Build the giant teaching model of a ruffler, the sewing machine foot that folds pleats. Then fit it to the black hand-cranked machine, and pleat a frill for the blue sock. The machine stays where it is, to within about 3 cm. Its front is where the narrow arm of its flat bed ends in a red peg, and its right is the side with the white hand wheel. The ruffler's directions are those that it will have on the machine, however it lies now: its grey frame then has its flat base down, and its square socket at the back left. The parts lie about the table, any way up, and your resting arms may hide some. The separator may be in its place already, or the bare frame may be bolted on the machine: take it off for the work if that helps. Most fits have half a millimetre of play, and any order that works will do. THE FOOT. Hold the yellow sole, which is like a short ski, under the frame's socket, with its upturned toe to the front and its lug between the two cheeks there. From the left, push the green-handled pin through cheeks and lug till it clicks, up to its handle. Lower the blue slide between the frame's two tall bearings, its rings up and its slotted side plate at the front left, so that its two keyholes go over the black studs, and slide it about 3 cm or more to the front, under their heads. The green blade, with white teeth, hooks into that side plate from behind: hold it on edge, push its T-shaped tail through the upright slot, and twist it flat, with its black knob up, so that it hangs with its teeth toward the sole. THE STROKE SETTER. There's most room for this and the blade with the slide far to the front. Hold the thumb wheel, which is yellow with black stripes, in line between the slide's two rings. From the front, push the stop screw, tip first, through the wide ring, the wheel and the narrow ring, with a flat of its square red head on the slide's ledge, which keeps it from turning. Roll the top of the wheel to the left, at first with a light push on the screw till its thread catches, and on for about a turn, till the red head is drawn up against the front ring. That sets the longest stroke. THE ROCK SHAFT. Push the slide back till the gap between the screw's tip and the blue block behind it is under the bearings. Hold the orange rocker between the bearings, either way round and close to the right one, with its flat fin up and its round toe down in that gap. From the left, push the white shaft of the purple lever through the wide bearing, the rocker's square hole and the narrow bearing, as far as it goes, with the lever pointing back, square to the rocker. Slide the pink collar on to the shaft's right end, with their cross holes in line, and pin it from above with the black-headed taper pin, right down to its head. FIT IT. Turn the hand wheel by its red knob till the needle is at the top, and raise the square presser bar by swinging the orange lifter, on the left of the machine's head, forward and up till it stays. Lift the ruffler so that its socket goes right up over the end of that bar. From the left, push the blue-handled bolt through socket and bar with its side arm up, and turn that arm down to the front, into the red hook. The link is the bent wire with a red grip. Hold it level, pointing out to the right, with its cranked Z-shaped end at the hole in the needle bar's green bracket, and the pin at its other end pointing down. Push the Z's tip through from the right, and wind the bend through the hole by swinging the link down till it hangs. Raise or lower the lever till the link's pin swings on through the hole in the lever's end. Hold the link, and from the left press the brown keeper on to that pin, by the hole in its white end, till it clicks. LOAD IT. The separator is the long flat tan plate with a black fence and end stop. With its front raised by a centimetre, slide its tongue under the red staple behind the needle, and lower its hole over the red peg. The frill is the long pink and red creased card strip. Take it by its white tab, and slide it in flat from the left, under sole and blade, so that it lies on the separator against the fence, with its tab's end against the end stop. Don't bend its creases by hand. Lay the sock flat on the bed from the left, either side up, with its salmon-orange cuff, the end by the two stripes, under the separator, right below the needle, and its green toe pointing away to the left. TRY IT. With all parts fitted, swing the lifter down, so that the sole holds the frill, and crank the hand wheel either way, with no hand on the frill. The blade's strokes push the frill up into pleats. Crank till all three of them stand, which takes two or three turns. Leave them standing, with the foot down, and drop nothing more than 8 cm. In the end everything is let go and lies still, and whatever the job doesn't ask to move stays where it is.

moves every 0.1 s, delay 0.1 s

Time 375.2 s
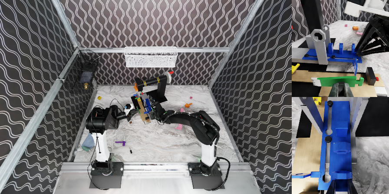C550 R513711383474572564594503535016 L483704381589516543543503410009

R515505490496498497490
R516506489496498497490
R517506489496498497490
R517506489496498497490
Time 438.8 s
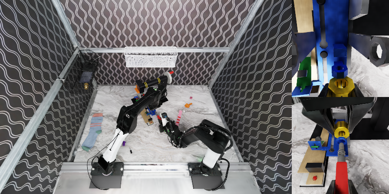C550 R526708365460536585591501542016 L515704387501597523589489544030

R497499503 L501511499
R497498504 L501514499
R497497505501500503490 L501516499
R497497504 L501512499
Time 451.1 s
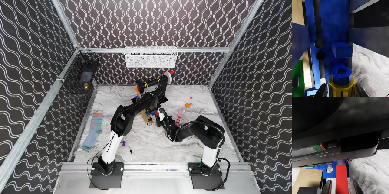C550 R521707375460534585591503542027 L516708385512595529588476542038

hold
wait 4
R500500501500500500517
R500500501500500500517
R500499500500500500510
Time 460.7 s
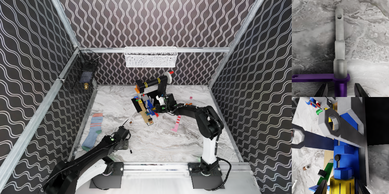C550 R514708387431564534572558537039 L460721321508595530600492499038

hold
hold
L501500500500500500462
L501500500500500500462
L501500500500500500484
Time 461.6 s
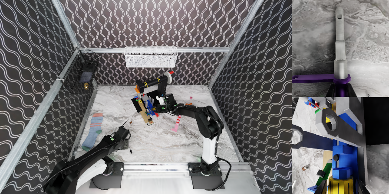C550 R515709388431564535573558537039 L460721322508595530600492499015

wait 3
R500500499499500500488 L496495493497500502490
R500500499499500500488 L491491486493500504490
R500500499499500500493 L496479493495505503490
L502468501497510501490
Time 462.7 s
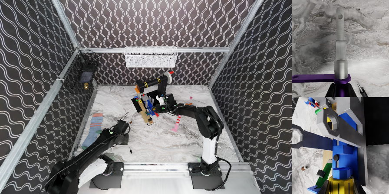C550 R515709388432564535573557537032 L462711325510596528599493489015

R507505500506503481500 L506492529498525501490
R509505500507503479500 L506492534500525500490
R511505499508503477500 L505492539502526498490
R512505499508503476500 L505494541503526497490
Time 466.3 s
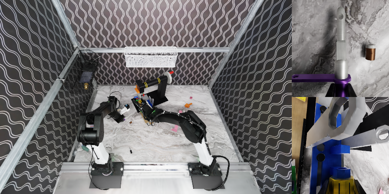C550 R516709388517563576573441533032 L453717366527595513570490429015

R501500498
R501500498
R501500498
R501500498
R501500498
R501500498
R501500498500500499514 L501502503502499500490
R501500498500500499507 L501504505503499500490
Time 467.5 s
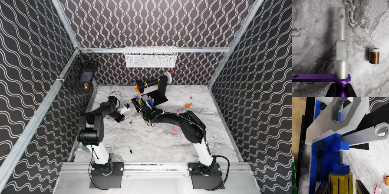C550 R516708387519562576571438533039 L453717368527595516570492429015

R493494495496500504500 L500515493497498501514
R486491494495499509500 L500511495498498501514
R484489498495499515500 L500508497499498501512
R484487501495499520500 L500508496
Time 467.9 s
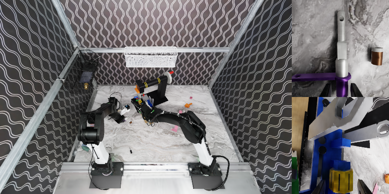C550 R516708386520565574570438535044 L453720368527595515570492429028

R485486503494498525500 L500508495
R485484503493498528500 L500509494497499501500
R485482503492498531500 L500507495
R486480504493498533500 L500505498
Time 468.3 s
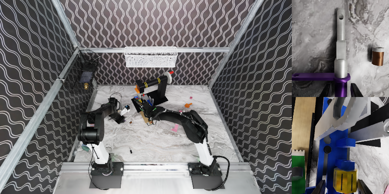C550 R515709385510574566578453541044 L453721367527595515571491430028

R487479505493498535500 L500503498
R487479505492498536500 L500502499
R488478507492498535500
R488477508493499535500
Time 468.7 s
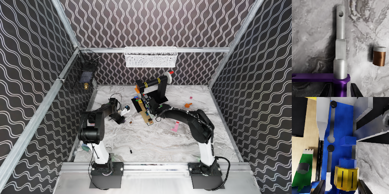C550 R515709384490582556587479545044 L453722367526596514571491430028

R489475509493499535500
R490472510494499535500
R490470512495499535500
R490469512496499535500
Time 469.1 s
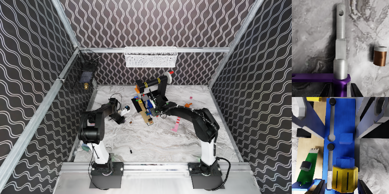C550 R516710384473585546589504545044 L453722367526596514571491430028

R489468512496499535500
R489467511496498535500
R490466512497498535500
R492466512497498535500
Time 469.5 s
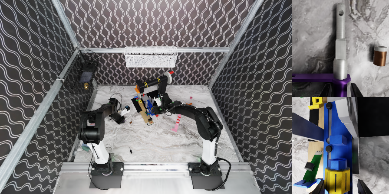C550 R517710385450579535585535540044 L453722367526596514571491430028

R494469511500499527500
R495472511503499519500
R496476511505500512500
R499479511506500509500
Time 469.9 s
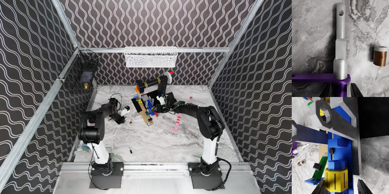C550 R517708386437571530577554535044 L453722367526596514571491430028

R502483511506501508500
R503484511506501507500
R502483511506501506500
R500482511506501506500
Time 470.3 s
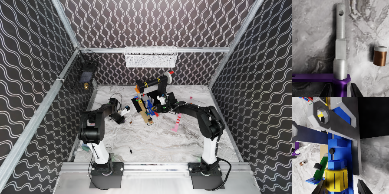C550 R518708386435570530576555534044 L453722367526596514571491430028

R500482511506501506500
R500482511506501506500
R500482511506501505500
R500484509506501505500
R499485507505500504500
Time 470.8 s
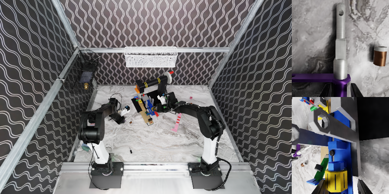C550 R518707387434568531575557534044 L453722367526596514571491430028

R499487505504500503500
R498489503503500502500
R498493501
R498497500
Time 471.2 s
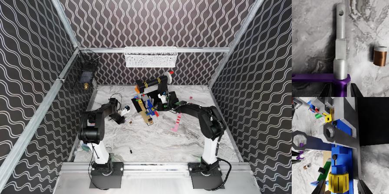C550 R518704389432565534574557536044 L453722367526596514571491430028

R499500499
R499502498
R499502498
R500502499
R501502499
R501502499
R500502499
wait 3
R498502499500500500495 L498495495499500500500
R495503500501500500495 L497492489496500500500
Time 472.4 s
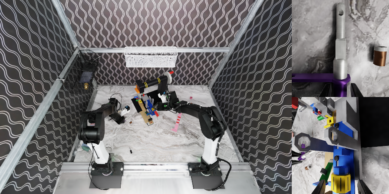C550 R518703389432564535573558536043 L453722366526596513571491430028

R494506499 L495481488496500500500
R492509498 L493471490
R490512497 L497465505507500495512
R490514498 L499463517515500490512
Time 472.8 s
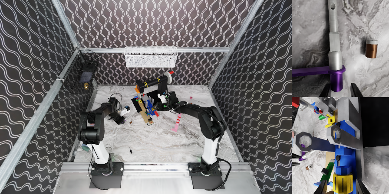C550 R517704389431564535573558537040 L453718364526596509571487431031

R492516498500501500500 L501473521520500486507
R495518499499501499500 L502481522523500483500
R496518499499501499487 L502490516524501481500
R496517499499501498487 L501494511525501479500
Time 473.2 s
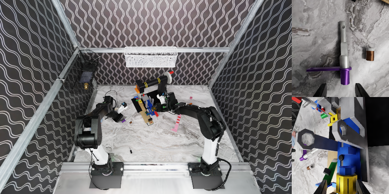C550 R515704388431563535572558537037 L451713369536590524572489431040

R496516499499500499493 L501491508527502479500
R493514497 L501487508530503480500
R497517498500499495500 L502480505533504481500
R500520498501500491500 L501477502534505482500
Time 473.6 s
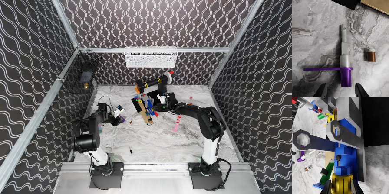C550 R516705388432564536573558536028 L450716367549579537572486432040

R500518498502500489500 L501481498527504487500
R500517498502500488500 L501484498519503492500
R501517498502500487500 L501487498513503496500
R501517497501500488500 L500491496509502497500
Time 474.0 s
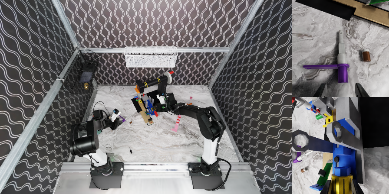C550 R516706389435565539576554537028 L449716365559564550572488431040

R502517496500500489500 L499494495507501498500
R503517495501500486500 L500494495506501498500
R504517495502501482500 L501493497507502499500
R506517495504501478500 L501491500507502499500
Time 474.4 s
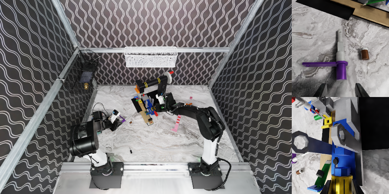C550 R515706389439567542579547539028 L449716363560562552572488431040

R508518495504502475500 L501491500507502499500
R510517494505502473500 L501491500507502499500
R510517495505502473500 L501491500506502499500
R511516495506502472500 L501493500505502499500
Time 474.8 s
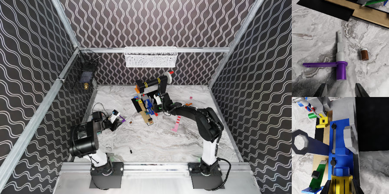C550 R515705390452573549586529541028 L449715363560560553571490431040

R512516495506503472500 L501495500504501499500
R513515495506503472500 L501498499
R514515496505503473500
R514514498505503473500
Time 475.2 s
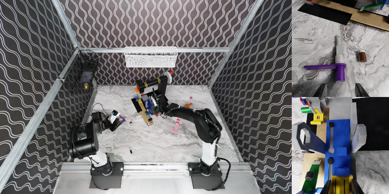C550 R515705388468576556590507542028 L449714363561557554570492429040

R513514499506503473500
R514513499506503472500
R514513499507504472500
R515512499507504472500
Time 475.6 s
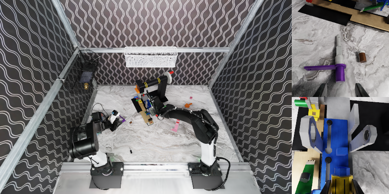C550 R514705388482575563590487541028 L449713363561557554570492429040

R515511500507504471500
R516511500507504471500
R516510500507505471500
R516510501505504477500
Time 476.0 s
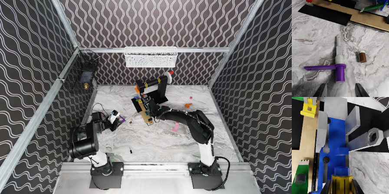C550 R514706388497571570586466539028 L449713363561557554570492429040

R516509501502504482500
R517509501500504487500
R516509501500504489500
R515509501500504490500
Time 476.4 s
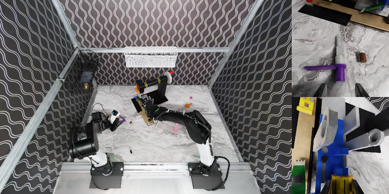C550 R514706388503569572582457537028 L449713363561557555570492429040

R515509501500504490500
R514509501499504491500
R512509499499503492500
R512508499498502494500
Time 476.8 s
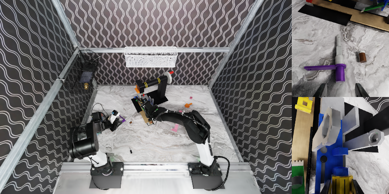C550 R514706388507568573581453536028 L449713363561557555570492429040

R512508499498502495500
R511508499498502496500
R511508499498502496500
R511508499498502496500
R510507499498502496500
R509507500498502497500
R510507500498502497500
R510507500499502497500
R510507499499501497500
R509507500499502497500
R510507499498502497500
R510507499498502497500
R509507500499502497500
R509507500499502497500
R509506499501502491500
R509506499504502485500
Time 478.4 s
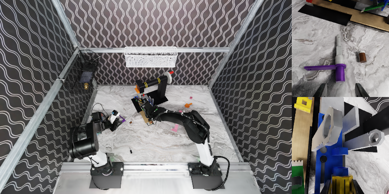C550 R514706388508567574580452535028 L449713363561557555570492429040

R505508498503501486500
R502510497501500489500
R502509497499500494511
R502509498498500496511
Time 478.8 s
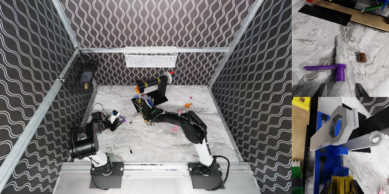C550 R514706387516562577574441532030 L449713363561557555570492429040

R500506498498499499506
R491500499499498504500
R491500499499498504500
R491500499499498504500
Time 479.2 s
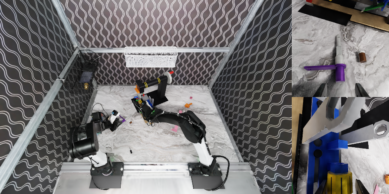C550 R517709387521562576572438532038 L449713363561557554570492429040

R492500499499498504500
R492500499499498504500
R493498496498498502506
R493497494497499501506
R488493492497498504500
R481490491496497508500
R478488493496496513500
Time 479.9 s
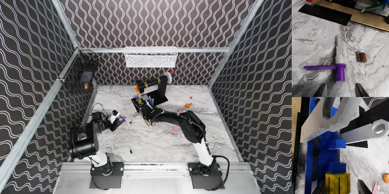C550 R517708387522563574571438532044 L449714363561557554570492429040

R477486496495496518500
R477485498494496523500
R476483497493495527500
R475482497492495531500
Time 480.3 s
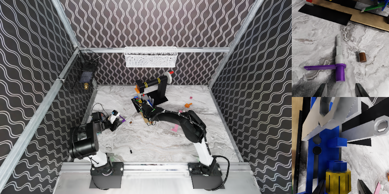C550 R518709386519568570575443535044 L449714363561557554570492429040

R473481496492494533500
R473479496493494535500
R473476496493494535500
R474474497494494535500
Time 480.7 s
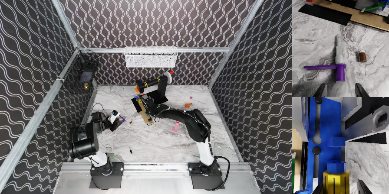C550 R518710386504579562585465540044 L449714363561557554570492429040

R474472499494494535500
R475469500495494536500
R475467501495495536500
R477465502496495535500
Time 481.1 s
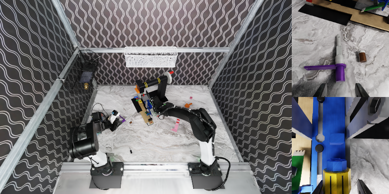C550 R518711386484585551590491542044 L449714363561557554570492429040

R478462504497496535500
R479459506499496535500
R481457508499497534500
R482455510500497534500
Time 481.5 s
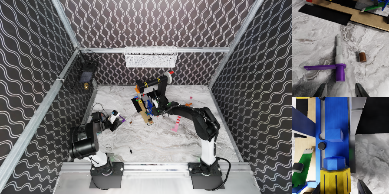C550 R518713385466585541590516542044 L449714363561557554570492429040

R484453511501498534500
R486453513502498534500
R489452514503499533500
R492454516506500526500
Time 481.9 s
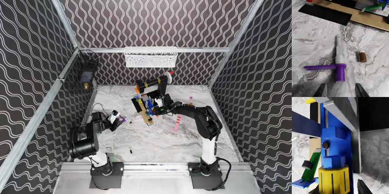C550 R517713384446579530583543537044 L449714363561557554570492429040

R494458517509501518500
R497461518511502512500
R499464519512502509500
R501466520512503507500
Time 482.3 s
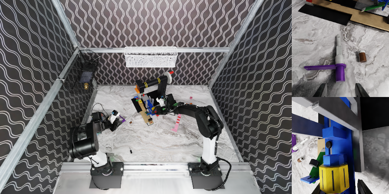C550 R517712383435572525575557533044 L449714363561557554570492429040

R502466520512503506500
R501467520512503506500
R501467519512503506500
R501467519512503506500
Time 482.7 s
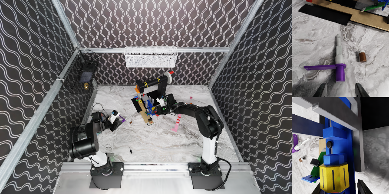C550 R517712383434571525574558533044 L449714363561557554570492429040

R501467519512503505500
R501467519513503505500
R501468519512503505500
R500470518512503504500
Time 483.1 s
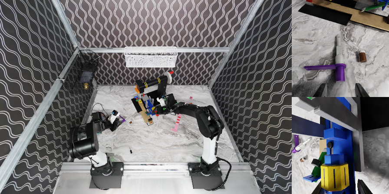C550 R518710384433570526574559533044 L449714363561557554570492429040

R496477514510501504500
R491487506506499503500
R486496496502496502500
R487499492499495502500
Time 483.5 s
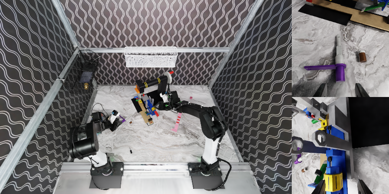C550 R521704391434565538576557533044 L449714363561557554570492429040

R488501492499495501500
R492501494499496501500
R495501496499497501500
R497501498
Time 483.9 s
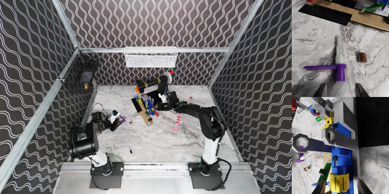C550 R519704390433565536574557535044 L449713363561557554570492429040

R498501498
R499501499
hold
hold
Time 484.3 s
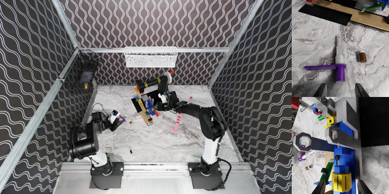C550 R518703389432564535573558536044 L449713363561557554570492429040

R500503500
R501504499
R501504499
R501504499
R501504499
R498505499499500500495
R494506500500500501495
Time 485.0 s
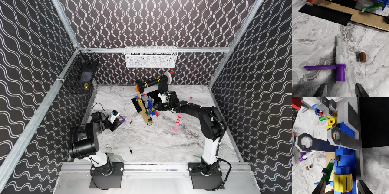C550 R518703389432564535573558537044 L449713363561557554570492429040

R491510499
R489514498
R491515497500500500487
R494516495499501500487
